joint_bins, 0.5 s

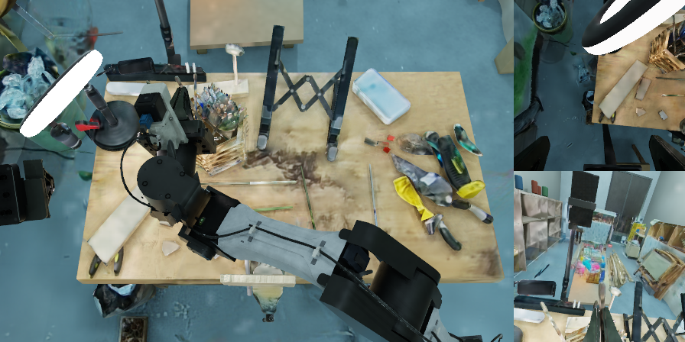R joints 57 123 86 40 63 -15, 424 107 244, 99 -11 3, -11 -97 21, 4. L joints 14 77 98 -85 6 11, 270 318 300, 46 1 -89, 2 -100 0, 92. Camera 65 22 816, 37 -3 -93, -8 -100 0

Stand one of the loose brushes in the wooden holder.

127 130 125 125 127 138 0 128 128 128 128 128 128 255
